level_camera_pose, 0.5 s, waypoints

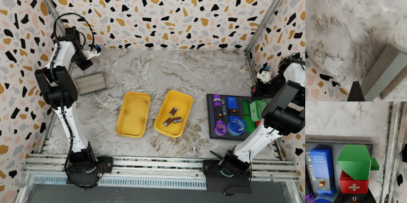R 498 735 446, -9 99 13, 99 10 -7, 27. L -379 727 649, -5 95 31, 67 26 -70, 0. Camera 842, -2 87 50, 100 2 0
R624684361491599513599510493027 L405682412495595531567526430000

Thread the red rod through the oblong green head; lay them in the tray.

R620696355483599500598517491013 L403681414493594533566529431000
